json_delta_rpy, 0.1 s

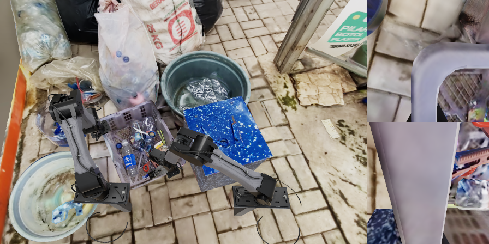R 180 67 -239, 13 7 -99, 88 46 15, 14. L 390 460 -213, 39 12 -91, 49 -87 9, 15. Camera -167 -28 908, 48 3 -88, 3 -100 -2

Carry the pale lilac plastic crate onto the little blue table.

{"right": {"position": {"x": 1.1, "y": -0.1, "z": 16.7}, "rotation": {"roll": -0.3, "pitch": 0.0, "yaw": 0.1}, "grip": 0.00}, "left": {"position": {"x": 1.1, "y": -0.2, "z": 15.1}, "rotation": {"roll": -0.3, "pitch": -0.1, "yaw": 0.2}, "grip": 0.00}}
